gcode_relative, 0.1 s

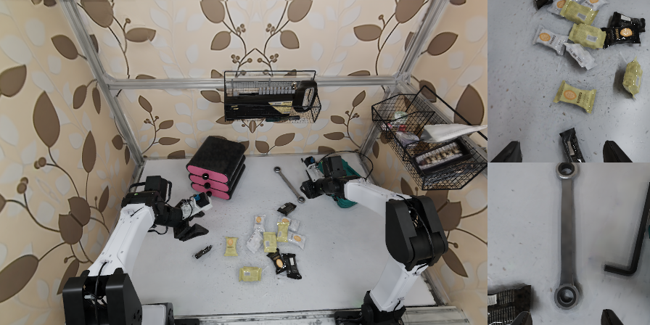R 454 -205 112, 59 26 -77, 39 -92 -1, 47. L 260 196 194, 18 -69 -70, -97 -25 0, 58. Camera -127 76 870, 69 -2 -72, -4 -100 0

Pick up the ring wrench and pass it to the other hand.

T1 G91 G1 X0.0 Y0.0 Z0.0 A0.0 B0.0 C0.0 S46.4
T2 G91 G1 X0.0 Y0.0 Z0.0 A0.0 B0.0 C0.0 S56.9
